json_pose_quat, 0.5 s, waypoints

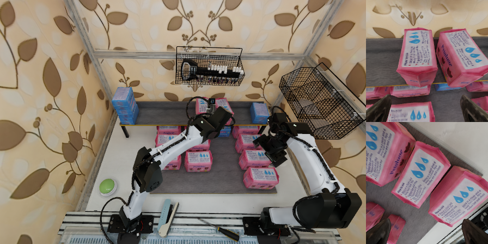R 259 -306 195, 15 -1 -99, -84 -52 -12, 92. L 423 -53 264, 84 -6 -53, -5 -100 2, 92. Camera -123 69 882, 64 1 -77, 1 -100 0
{"right": {"position": [0.259, -0.306, 0.195], "rotation": [0.033, -0.869, 0.488, -0.069], "gripper": 0.092}, "left": {"position": [0.423, -0.053, 0.264], "rotation": [0.022, 0.875, -0.017, 0.483], "gripper": 0.092}}

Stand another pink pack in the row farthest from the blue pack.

{"right": {"position": [0.269, -0.309, 0.204], "rotation": [0.030, -0.869, 0.485, -0.095]}, "left": {"position": [0.435, -0.042, 0.268], "rotation": [-0.002, 0.866, 0.002, 0.500], "gripper": 0.093}}
